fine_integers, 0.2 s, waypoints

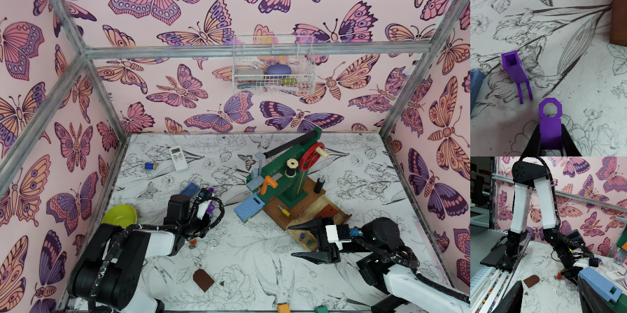R 147 -62 255, -4 99 9, 97 2 23, 54. L 333 176 35, 63 -42 -65, -56 -83 0, 17. Camera -108 70 880, 64 1 -77, 0 -100 -2
14706,-6248,25524,-9928,-13201,-13992,5421,33294,17643,3500,25379,-7717,11707,1731

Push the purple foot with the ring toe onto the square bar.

14710,-6253,25514,-9951,-13191,-13975,5362,33339,17636,3905,25368,-7731,11729,629
